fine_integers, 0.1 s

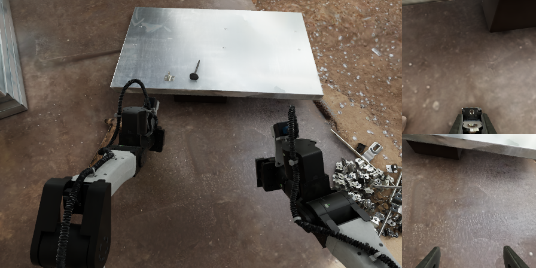R 327 -151 157, 69 10 -72, 14 -99 0, 70. L 484 158 23, 66 -16 -73, -23 -97 0, 20. Camera 76 31 813, 44 -2 -90, -3 -100 0
32750,-15054,15675,-28568,-2033,-11502,6987,48393,15750,2307,28260,-3256,11081,1986

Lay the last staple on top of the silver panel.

32728,-15066,15653,-28577,-2033,-11493,7090,48212,15828,9100,28176,-3250,11268,1512
